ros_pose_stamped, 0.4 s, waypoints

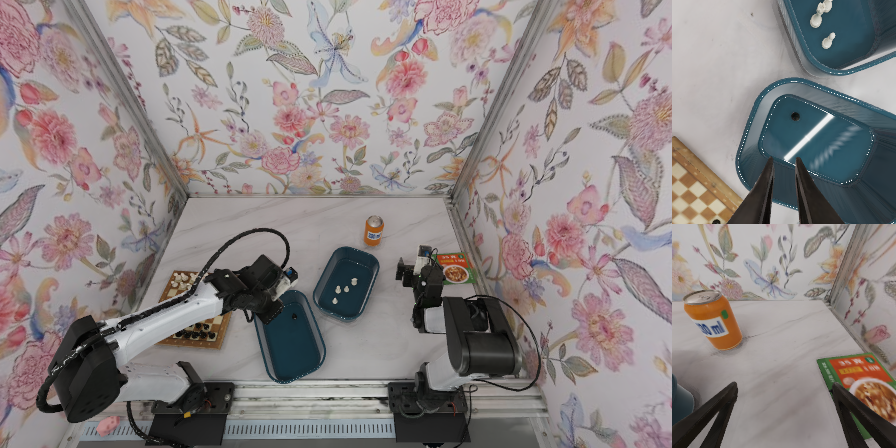R 369 -328 89, 94 -10 -34, -9 -99 3, 95. L 209 103 101, 22 -25 -94, -72 -70 1, 22. Camera -120 -60 882, 63 -1 -77, 0 -100 1
right_pose: {position: {x: 0.3686, y: -0.3284, z: 0.0894}, orientation: {x: 0.818, y: -0.029, z: 0.573, w: 0.041}}
right_gripper: {position: 0.0946}
left_pose: {position: {x: 0.2092, y: 0.1030, z: 0.1007}, orientation: {x: 0.909, y: -0.381, z: 0.153, w: 0.072}}
left_gripper: {position: 0.0225}

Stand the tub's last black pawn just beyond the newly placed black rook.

right_pose: {position: {x: 0.3688, y: -0.3283, z: 0.0896}, orientation: {x: 0.818, y: -0.029, z: 0.573, w: 0.041}}
left_pose: {position: {x: 0.2213, y: 0.0618, z: 0.0862}, orientation: {x: 0.900, y: -0.396, z: 0.167, w: 0.075}}
left_gripper: {position: 0.0237}
